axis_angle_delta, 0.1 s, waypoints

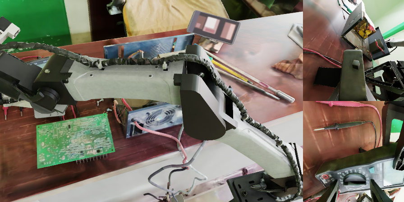R 342 102 67, 68 11 -73, 74 -6 67, 51. L 403 139 93, -12 -94 -31, -67 -15 73, 29. Camera -81 3 573, 55 -25 -80, -26 -96 12

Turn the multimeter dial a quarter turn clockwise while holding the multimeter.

right position: 0.0 0.1 0.2; rotation: 0.52 -0.57 0.63 0.7; gripper: 5.0
left position: 0.0 0.0 0.0; rotation: -0.12 0.17 0.98 0.4; gripper: 2.4
